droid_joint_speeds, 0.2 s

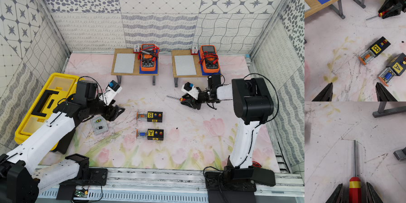R joints 5 120 61 -3 -50 -57, 401 -142 13, 22 79 -58, 96 -27 1, 35. L joints -17 60 41 -29 19 17, 269 173 162, 50 -50 -71, -66 -75 6, 64. Camera -143 -3 863, 53 3 -85, 3 -100 -2

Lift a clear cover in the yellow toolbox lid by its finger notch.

[0.00, -0.01, 0.00, 0.03, 0.00, 0.01, 0.61, 0.09, -0.18, 0.55, -0.90, -0.87, -0.83, 0.29]
